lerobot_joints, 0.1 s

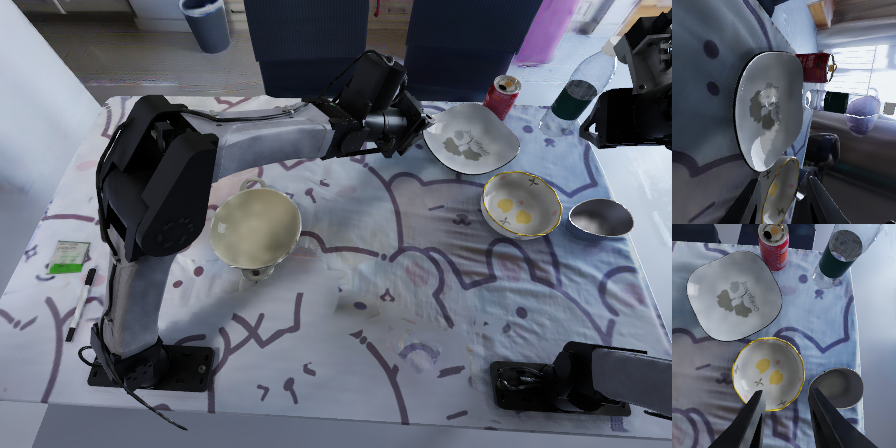R joints -4 75 77 -58 -1 -8, 334 -350 240, 55 -2 -84, 4 -100 6, 34. L joints -43 128 98 -2 12 -79, 431 -126 132, 46 -72 -52, 21 -48 85, 34. Camera -32 5 617, 46 5 -89, 5 -100 -3
{"right_j1.pos": -4.4, "right_j2.pos": 75.4, "right_j3.pos": 77.3, "right_j4.pos": -57.7, "right_j5.pos": -0.6, "right_j6.pos": -7.9, "right_grip.pos": 37, "left_j1.pos": -43.3, "left_j2.pos": 127.7, "left_j3.pos": 97.8, "left_j4.pos": -1.6, "left_j5.pos": 12.0, "left_j6.pos": -79.0, "left_grip.pos": 37}

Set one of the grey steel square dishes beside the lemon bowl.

{"right_j1.pos": -7.9, "right_j2.pos": 75.1, "right_j3.pos": 57.6, "right_j4.pos": -19.8, "right_j5.pos": 2.7, "right_j6.pos": -3.7, "right_grip.pos": 37, "left_j1.pos": -40.1, "left_j2.pos": 113.6, "left_j3.pos": 85.9, "left_j4.pos": -14.3, "left_j5.pos": 6.7, "left_j6.pos": -70.6, "left_grip.pos": 37}
